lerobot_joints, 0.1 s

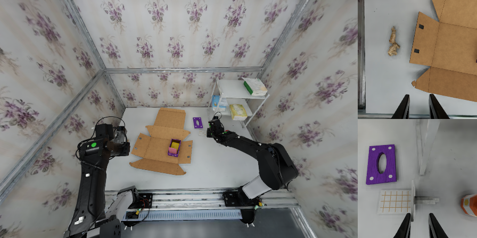R joints 22 96 56 -10 22 21, 411 -203 89, 69 -12 -71, -14 -99 4, 25. L joints 15 60 65 -71 6 13, 219 346 202, 42 1 -91, 1 -100 -1, 26. Camera -56 59 788, 64 -1 -77, -2 -100 1
{"right_j1.pos": 22.2, "right_j2.pos": 96.1, "right_j3.pos": 55.8, "right_j4.pos": -10.1, "right_j5.pos": 22.0, "right_j6.pos": 20.7, "right_grip.pos": 27, "left_j1.pos": 15.1, "left_j2.pos": 60.2, "left_j3.pos": 65.3, "left_j4.pos": -71.2, "left_j5.pos": 5.8, "left_j6.pos": 13.3, "left_grip.pos": 28}

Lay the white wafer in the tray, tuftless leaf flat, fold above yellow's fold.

{"right_j1.pos": 21.7, "right_j2.pos": 98.7, "right_j3.pos": 56.1, "right_j4.pos": -6.5, "right_j5.pos": 19.9, "right_j6.pos": 20.0, "right_grip.pos": 28, "left_j1.pos": 15.1, "left_j2.pos": 60.2, "left_j3.pos": 65.3, "left_j4.pos": -71.2, "left_j5.pos": 5.8, "left_j6.pos": 13.3, "left_grip.pos": 28}
